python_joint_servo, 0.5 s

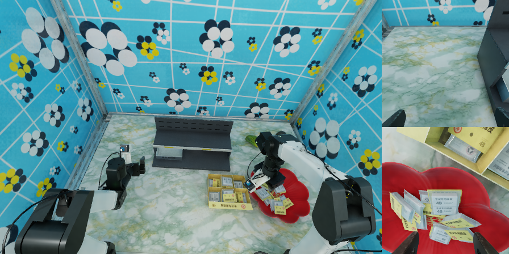R joints 10 101 77 -74 6 -110, 286 -274 91, -12 -12 -99, 86 48 -16, 57. L joints -1 89 22 43 -2 -2, 388 304 82, 92 2 -40, 3 -100 1, 93. Camera -51 45 797, 67 0 -74, 3 -100 3
right.servo_j([0.169, 1.763, 1.348, -1.287, 0.096, -1.913])
right.gripper.move(0.057)
left.servo_j([-0.024, 1.550, 0.385, 0.755, -0.038, -0.033])
left.gripper.move(0.093)

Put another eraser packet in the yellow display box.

right.servo_j([0.140, 1.796, 1.207, -1.130, 0.077, -1.951])
right.gripper.move(0.058)
